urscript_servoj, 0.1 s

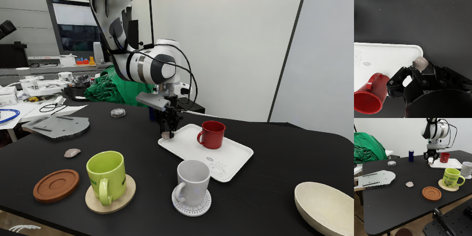R joints -1 46 -9 -104 13 149 12, 621 -108 30, -2 1 -100, 50 87 0, 50. Camera 33 -261 392, 89 17 -43, 20 -98 3
servoj([-0.0126, 0.8101, -0.1594, -1.8205, 0.2238, 2.6064, 0.2079])
rq_move(111)

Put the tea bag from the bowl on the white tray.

servoj([-0.0069, 0.8192, -0.1678, -1.8022, 0.2237, 2.6115, 0.2269])
rq_move(227)
